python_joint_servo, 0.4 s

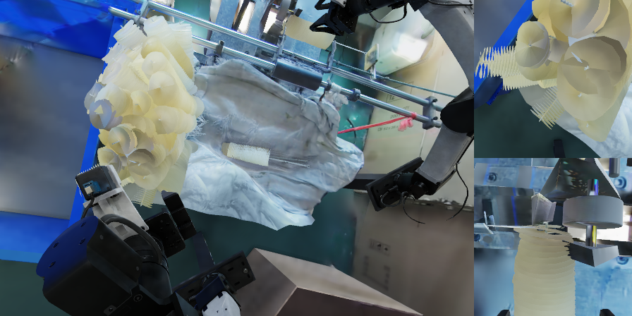R joints 11 132 130 -68 -14 -38, 506 -167 154, 28 31 -91, 78 -63 2, 53. L joints 14 77 97 -84 6 11, 274 357 305, 44 0 -90, 2 -100 1, 95. Camera 303 277 754, -4 -21 -98, -40 -89 20
right.servo_j([0.193, 2.296, 2.263, -1.189, -0.246, -0.660])
right.gripper.move(0.053)
left.servo_j([0.236, 1.345, 1.685, -1.466, 0.112, 0.191])
left.gripper.move(0.095)

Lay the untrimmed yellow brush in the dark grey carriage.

right.servo_j([0.071, 2.025, 2.015, -1.203, -0.355, -0.743])
right.gripper.move(0.090)
